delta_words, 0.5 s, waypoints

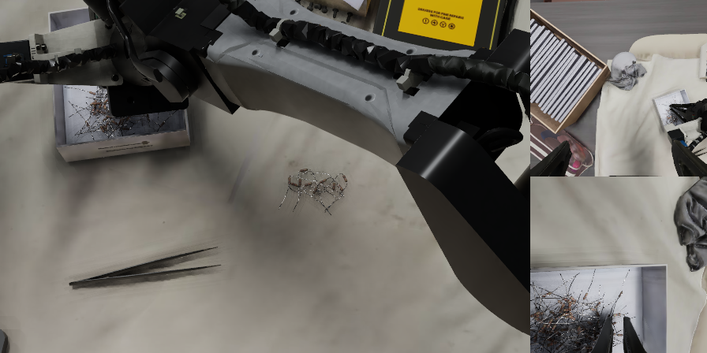R -145 764 379, -42 84 35, -10 -42 90, 11. L -321 487 409, 8 87 49, 98 2 -19, 93. Camera 797, -2 94 33, 100 2 0

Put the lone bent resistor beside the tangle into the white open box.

R right 1 up 10 near 1 tipaway 0 open 12
